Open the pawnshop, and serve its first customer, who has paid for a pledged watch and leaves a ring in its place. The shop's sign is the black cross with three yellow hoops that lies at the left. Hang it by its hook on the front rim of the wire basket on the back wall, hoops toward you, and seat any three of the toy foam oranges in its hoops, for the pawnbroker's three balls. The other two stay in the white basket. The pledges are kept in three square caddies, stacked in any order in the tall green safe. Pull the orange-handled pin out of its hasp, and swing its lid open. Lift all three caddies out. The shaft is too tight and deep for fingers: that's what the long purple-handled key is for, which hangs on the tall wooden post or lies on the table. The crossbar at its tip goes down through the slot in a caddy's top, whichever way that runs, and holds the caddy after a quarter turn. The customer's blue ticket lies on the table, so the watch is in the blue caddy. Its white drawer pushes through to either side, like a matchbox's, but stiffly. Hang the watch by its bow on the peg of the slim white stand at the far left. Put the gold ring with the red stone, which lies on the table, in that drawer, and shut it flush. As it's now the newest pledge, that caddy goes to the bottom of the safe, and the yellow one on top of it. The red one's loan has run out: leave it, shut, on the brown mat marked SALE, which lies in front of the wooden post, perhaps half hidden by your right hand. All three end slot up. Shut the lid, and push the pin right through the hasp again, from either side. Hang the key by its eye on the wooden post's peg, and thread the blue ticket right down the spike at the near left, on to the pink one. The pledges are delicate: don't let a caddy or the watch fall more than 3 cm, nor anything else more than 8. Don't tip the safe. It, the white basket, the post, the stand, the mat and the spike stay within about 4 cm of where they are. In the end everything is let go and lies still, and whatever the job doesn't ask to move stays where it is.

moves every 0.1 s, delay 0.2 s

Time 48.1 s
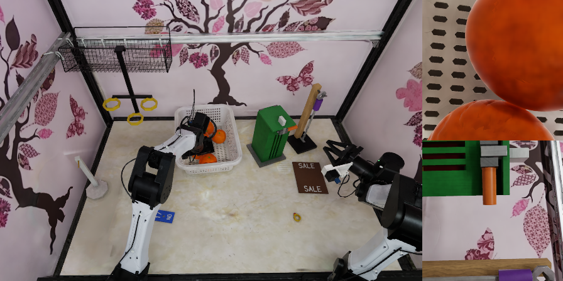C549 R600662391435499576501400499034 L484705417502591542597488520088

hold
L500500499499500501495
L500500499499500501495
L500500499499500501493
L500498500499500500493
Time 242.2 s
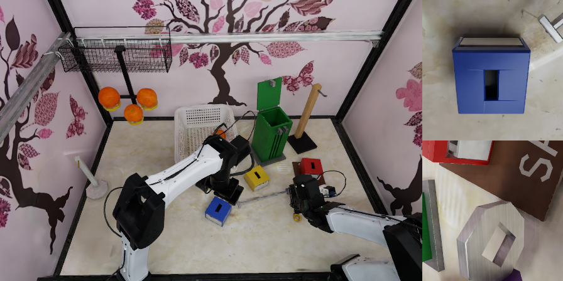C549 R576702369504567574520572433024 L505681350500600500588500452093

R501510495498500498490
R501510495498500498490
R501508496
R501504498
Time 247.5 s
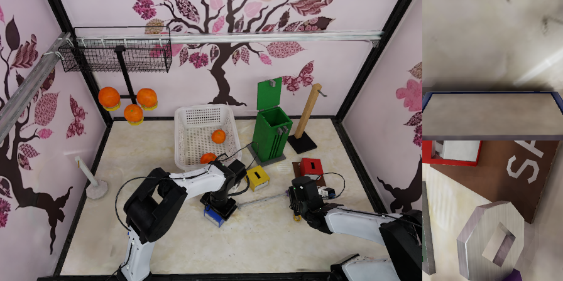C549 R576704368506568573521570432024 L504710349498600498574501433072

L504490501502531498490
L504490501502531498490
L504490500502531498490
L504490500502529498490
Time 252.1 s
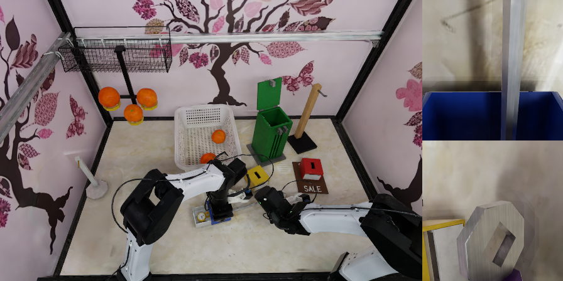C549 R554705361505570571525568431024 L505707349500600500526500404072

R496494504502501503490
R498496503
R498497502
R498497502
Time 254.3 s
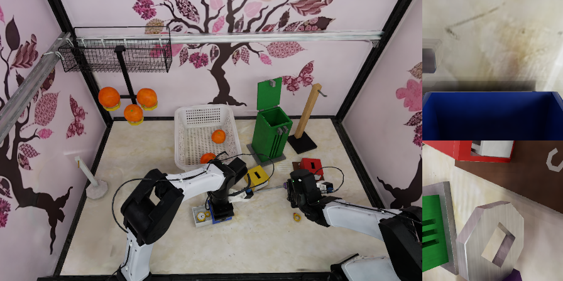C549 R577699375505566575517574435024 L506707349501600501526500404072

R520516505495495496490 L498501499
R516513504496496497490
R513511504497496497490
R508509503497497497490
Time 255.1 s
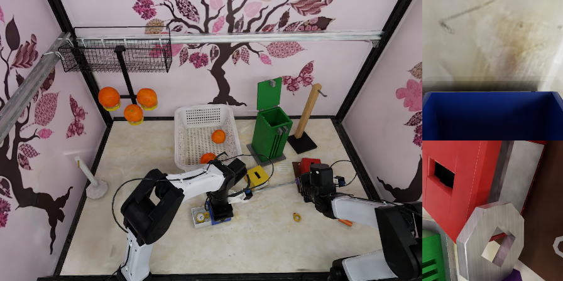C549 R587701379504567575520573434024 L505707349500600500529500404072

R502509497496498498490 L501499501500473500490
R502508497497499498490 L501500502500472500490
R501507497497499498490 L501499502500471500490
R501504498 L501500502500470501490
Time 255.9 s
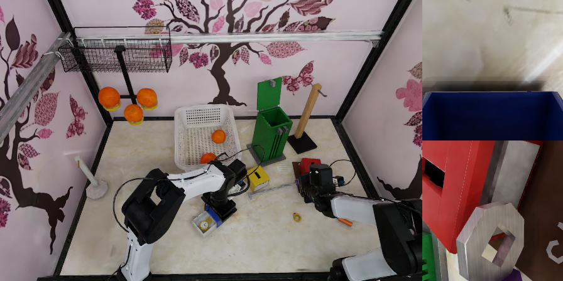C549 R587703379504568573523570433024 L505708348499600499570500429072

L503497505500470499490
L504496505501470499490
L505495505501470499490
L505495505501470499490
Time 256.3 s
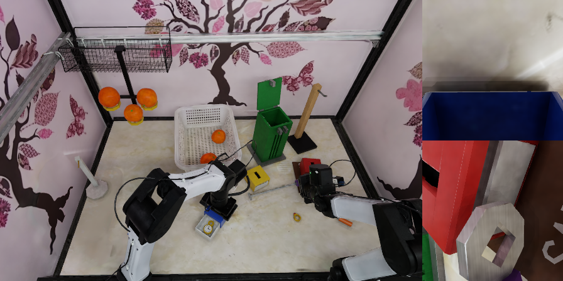C549 R587704379504569572523570432024 L505709348498600497587501450072

L504495505501469499490
L504495504501470499490
L504495504501470498490
L503495504501470498490
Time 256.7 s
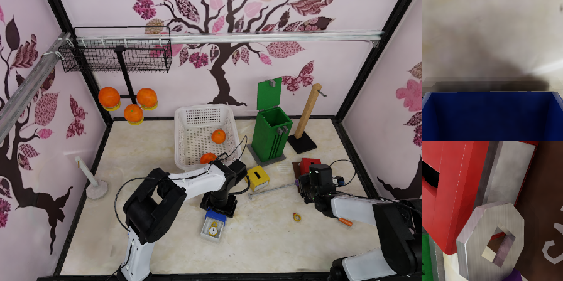C549 R587703379504569572523570432024 L505709349498600497597501476072

L503495504501469498490
L503495504501469498490
L503495503501469498490
L502495503501469498490
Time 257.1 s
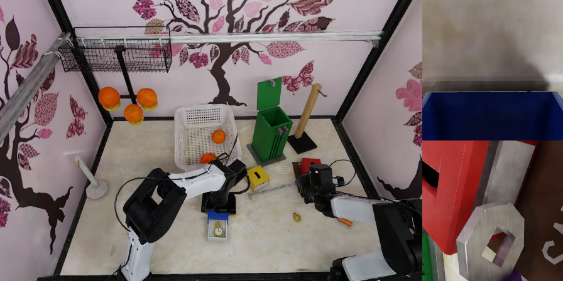C549 R587703379504569572523570432024 L505709349498600497600502502072

L502495503501469498490
L502495503501469498490
L502495503501470498490
L502495503501470498490
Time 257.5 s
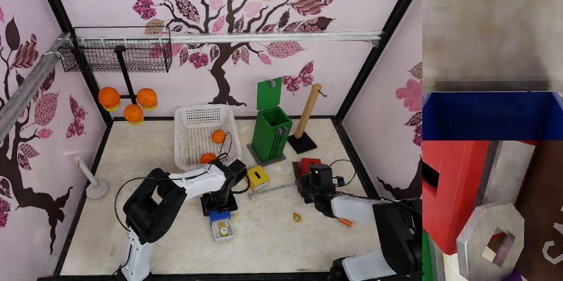C549 R587703379504569572523570432024 L505709349498600497596502530072

L502497503501474497490
L502498503501478497490
L502501503501485497490
L502502503501490497490
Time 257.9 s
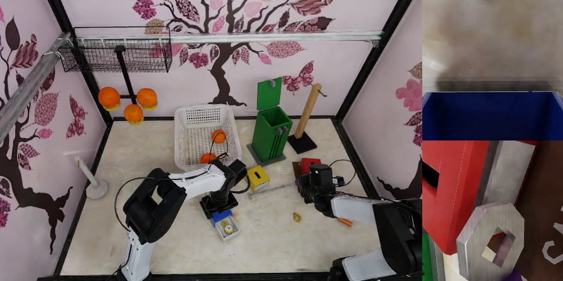C549 R587703379504569572523570432024 L505709349499600497586503551072

L502503503501494498490
L502502503501496498490
L502502503501497498490
L501502503501497498490
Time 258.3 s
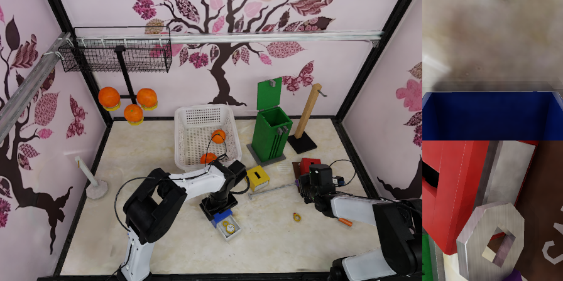C549 R587703379504569572523570432024 L505710349499600497583502556072

L501502503501497498490
L501502503501498498490
L501502503
L501502502
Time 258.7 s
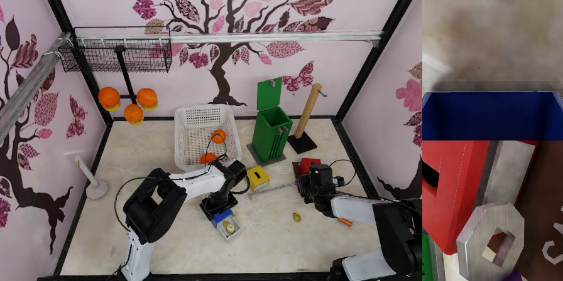C549 R587703379504569572523570432024 L505710349499600497582502557072

L500502502
L500501502
L500501502
L500501502
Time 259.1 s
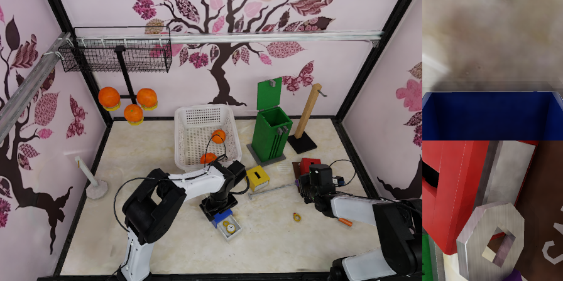C549 R587703379504569572523570432024 L505710349500600498582501558072

hold
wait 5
L500501501500500500523
L500501501500500500523
L500501501500500500516
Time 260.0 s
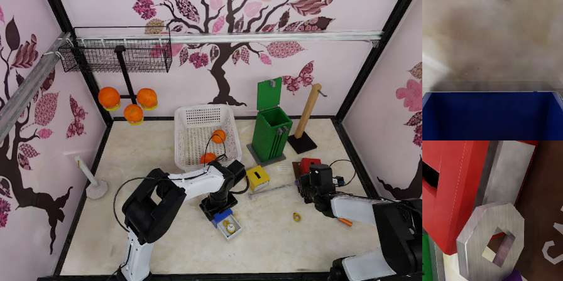C549 R587703379504569572523570432024 L505710350501600498581500558078

L499500497
L499500496
L499500496
L498489495498501502500
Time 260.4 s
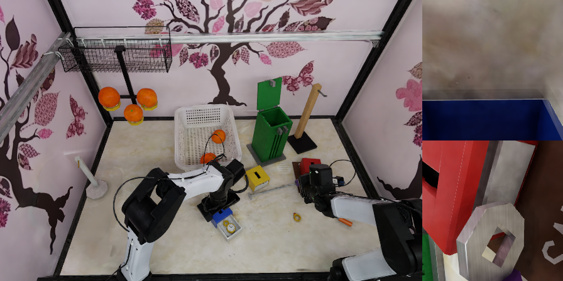C549 R587703379504569572522570432024 L505710351502600499581498559093

L496478493497501503500
L499462491498500503495
L504447490500499502495
L512448482503497501484
L518452473506495501484
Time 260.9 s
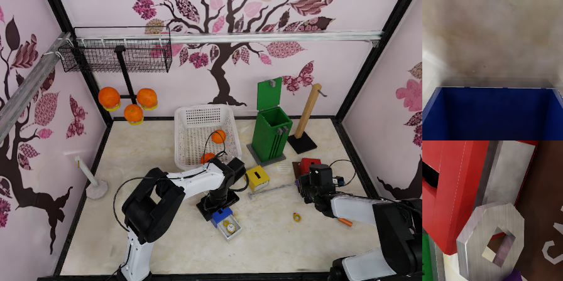C549 R587703379504569572522570432024 L504705349499600495580504560089

L516464473506495502484
L515472474506493503484
L513476479506492503484
L512477481506492502484
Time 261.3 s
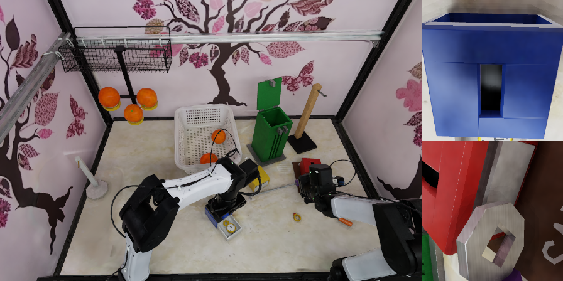C549 R587703379504569572522570432024 L512696340497600498580503560064

L511479484506494501489
L509481487506495501486
L507482490506496500490
L507483493505497500495
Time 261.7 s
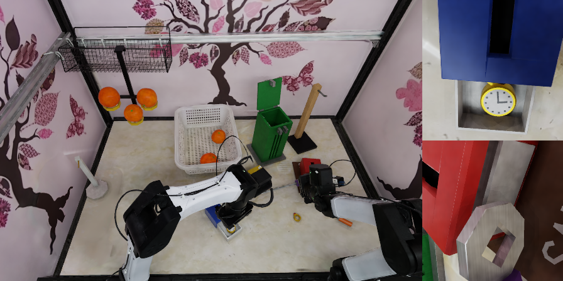C549 R587703379505569572522570432024 L515693334495600500576504565044

L506484494505498499500
L506484495505499499500
L505485495504499500500
L506485495504499500500
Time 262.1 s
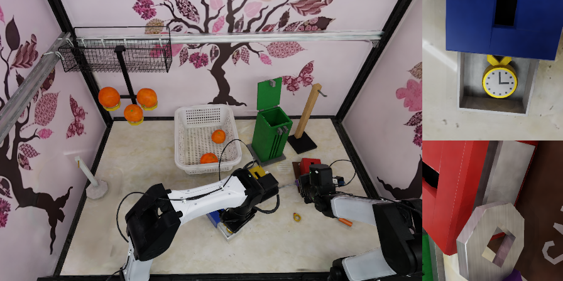C549 R587703379505569572522570432024 L518692331494600502575503566039

L506485496504499499500
L503489498503500500500
L500491499
L500491501503500500500
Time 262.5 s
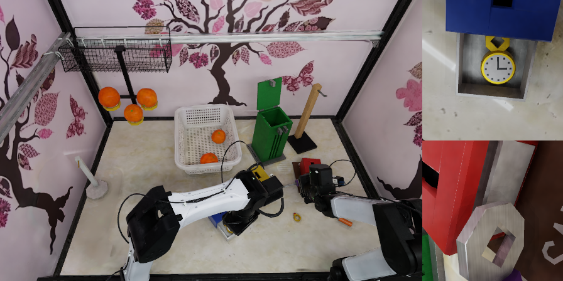C549 R587703379505569572522570432024 L519690329494600503575502567039

L500491501503500500500
L501491501503500500500
L501491501503500500500
L501492501
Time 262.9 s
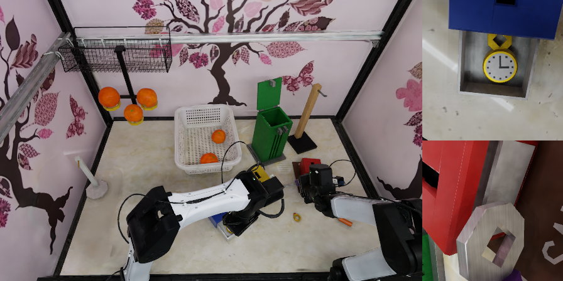C549 R587703379505569572522570432024 L519690329494600503574502567039

L500495501
L499496501
L500497500
L500497500
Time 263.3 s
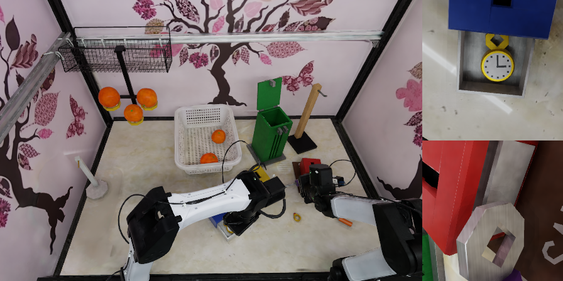C549 R587703379505569572522570432024 L519689330493600505574502567039

L501497500
L501497500
L501497500
L500498500
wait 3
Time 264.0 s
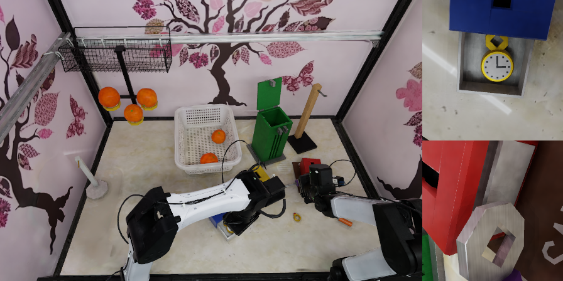C549 R587703379505569572522570432024 L519688330494600506574501567039

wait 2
L500510504
L499519509500499499500
L497529511
L496533511
L497530513
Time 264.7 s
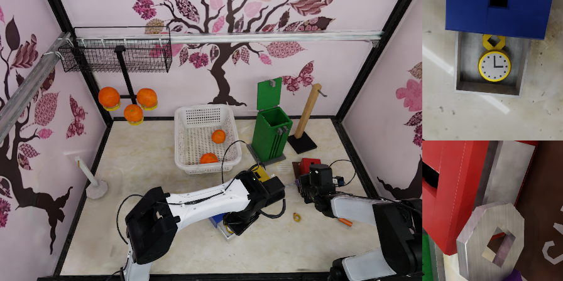C549 R587703379505569572522570432024 L519691330494600506574500567039

L500522511
L500521509500500499500
L498521507
L495522506498500502500
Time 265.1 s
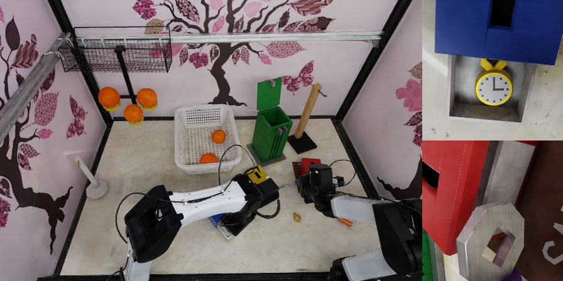C549 R587703379505569572522570432024 L518695332496600507573498568039

L495521506
L495521505498500502500
L494524504498500503500
L493525504497500503500
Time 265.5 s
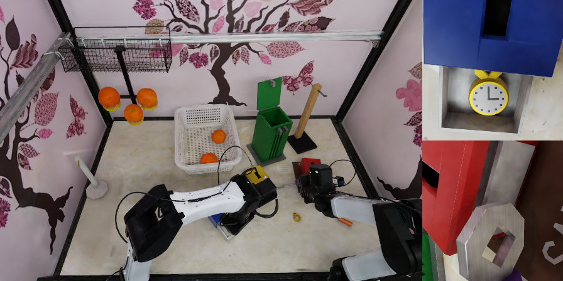C549 R587703379505569572522570432024 L518697334497600507573497568039

L495522504497500503500
L495519504498500503500
L496516502498500503500
L496515501498500503500
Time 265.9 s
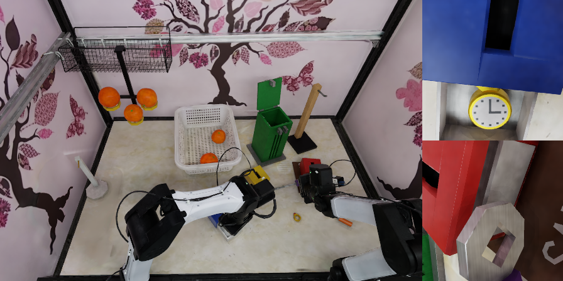C549 R587703379505569572522570432024 L517700334496600507572498569039

L495515501497500503500
L495515501497500503500
L496513500498501502500
L498508500
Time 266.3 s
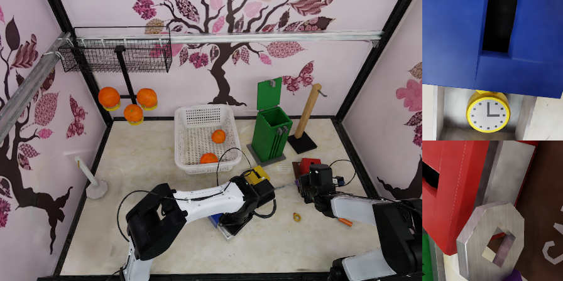C549 R587703379505569572522570432024 L517702335495600506572499569039

L500502499
L502500500
hold
hold
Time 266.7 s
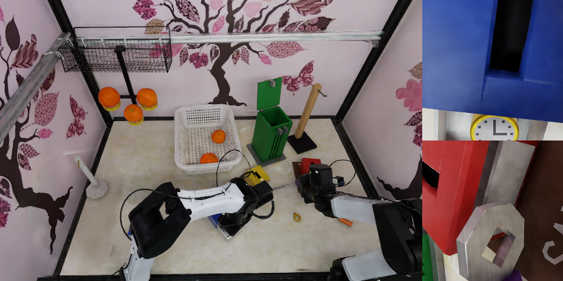C549 R587703379505569572522570432024 L516704335494600506573500568039

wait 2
L499503500500500501500
L499507501500501503500
L499511501
L499512502
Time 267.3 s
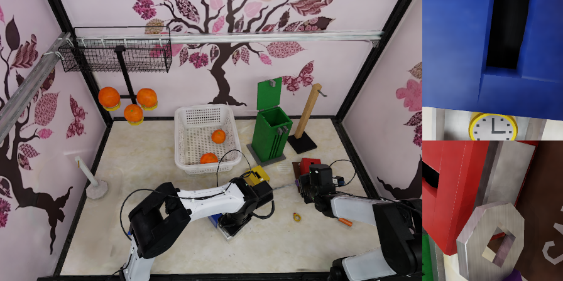C549 R587703379505569572522570432024 L516704335494600505573501568039

L500509503
L500508502
L499509502
L498510502
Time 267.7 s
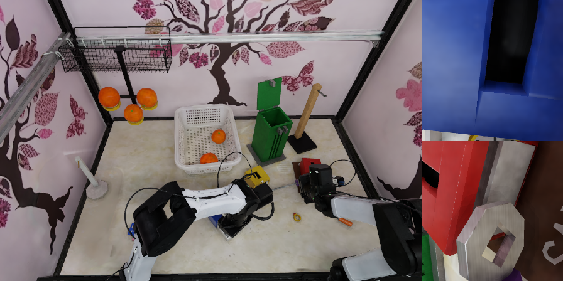C549 R587703379505569572522570432024 L516708335493600504574502568039

L498508502
L499505502
L500502503
L500502503
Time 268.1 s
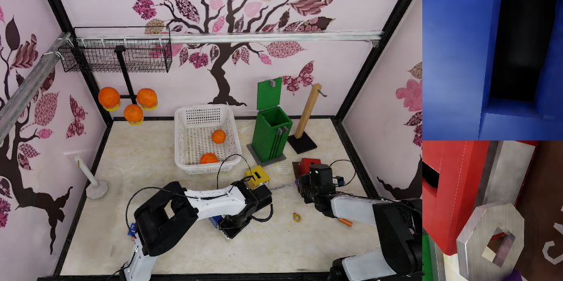C549 R587703379505569572522570432024 L516710334492600504574503568039

L500502503
L500501502
L500501502
hold
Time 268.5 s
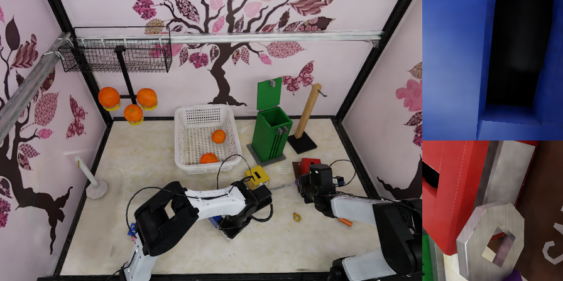C549 R587703379505569572522570432024 L516710335493600504574502568039

hold
hold
hold
hold
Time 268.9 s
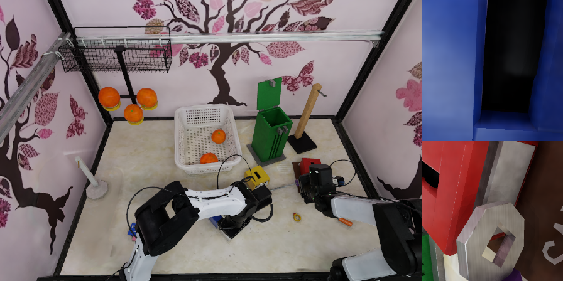C549 R587703379505569572522570432024 L516710335492600505574502568039

hold
L500499500499500500495
L500499500499500500495
L500499499499500500492
L500499499499500500492
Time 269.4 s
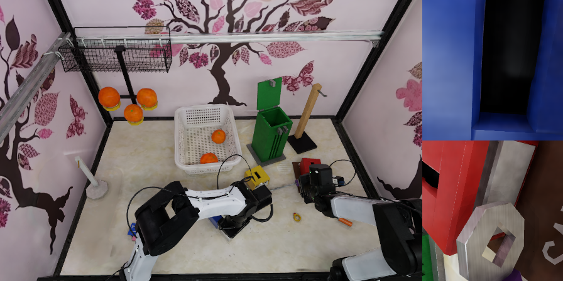C549 R587703379505569572522570432024 L516711335492600505574502568035

L500499499499500500492
L500499499499500500492
L500499499499500500495
L500499499499500500495
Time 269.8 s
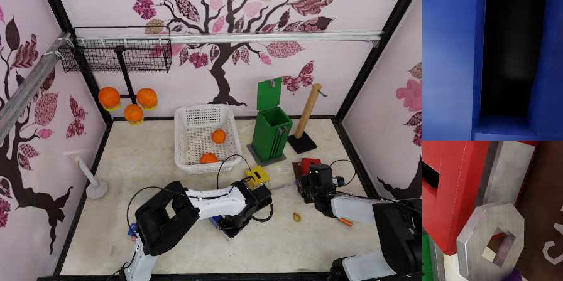C549 R587703379505569572522570432024 L516711335492600505574502568032

L501497497499500500506
L502495495
L503492494
L505489494
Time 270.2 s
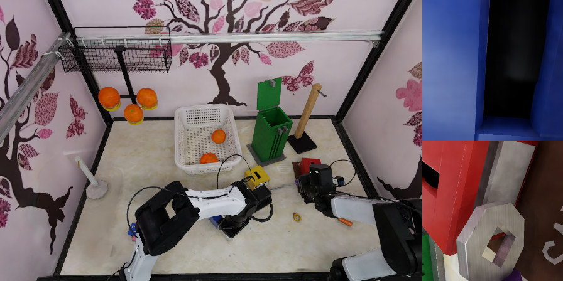C549 R587703379505569572522570432024 L515710335491599505574503568032

L505486495
L504483496
L503479495
L502475495
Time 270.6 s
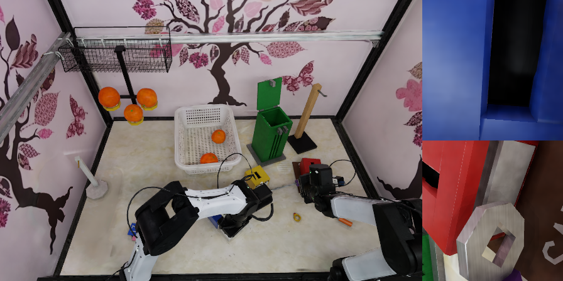C549 R587703379505569572522570432024 L515709335490599504574504568032

L501464496
L500454497
L495449511502501492500
L489451524504502488500
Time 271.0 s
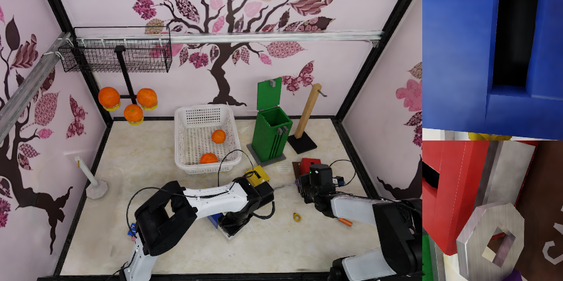C549 R587703379505569572522570432024 L515703335489599503573506568032

L481461533505502486500
L479469536505503486500
L482477533506505486500
L491485521504506489500
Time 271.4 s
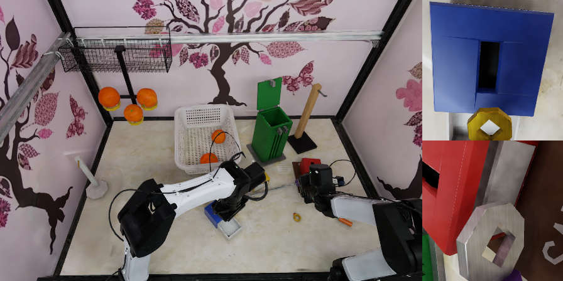C549 R587703379505569572522570432024 L510691345500600507572495569032

L491486521507506489500
L488484524509505489500
L481481530511504488500
L486481526511503489500
